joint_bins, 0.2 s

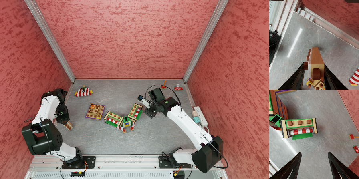R joints 29 76 71 -55 -1 -30, 284 -142 194, 42 26 -87, 81 -54 24, 68. L joints 19 90 74 -78 -14 -100, 225 428 132, -15 21 -97, 87 49 -3, 43. Camera -122 -36 893, 63 -1 -77, -1 -100 1

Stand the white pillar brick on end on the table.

128 128 128 128 128 128 191 128 128 124 132 128 128 81
